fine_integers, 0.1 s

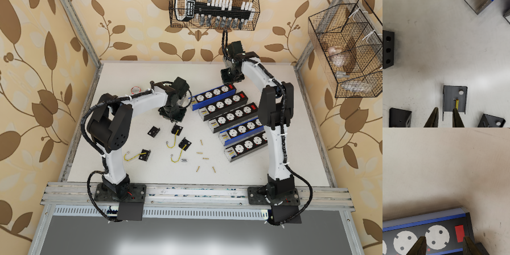R 543 -148 93, 41 12 -91, 27 -96 0, 40. L 329 101 66, 19 -7 -98, -36 -93 0, 17. Camera -184 17 884, 50 1 -87, 2 -100 0
54253,-14777,9317,-29815,-4030,-6616,4041,32858,10061,6580,30374,-5744,3115,1690

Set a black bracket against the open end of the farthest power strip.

53755,-14371,8479,-29938,-4320,-6049,3959,32319,10246,6311,30525,-5770,2588,1648
